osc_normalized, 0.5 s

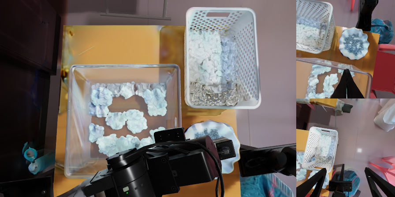R 278 -448 319, 47 1 -88, 1 -100 0, 92. L 99 -110 181, 4 -48 -88, -100 -7 0, 1. Camera 165 -30 651, 13 -1 -99, -13 -99 0

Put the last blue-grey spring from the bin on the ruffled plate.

[0.000, 0.000, 0.000, 0.000, 0.000, 0.000, -1.00, -0.236, -0.296, -0.049, -0.126, -0.013, 0.004, 1.00]
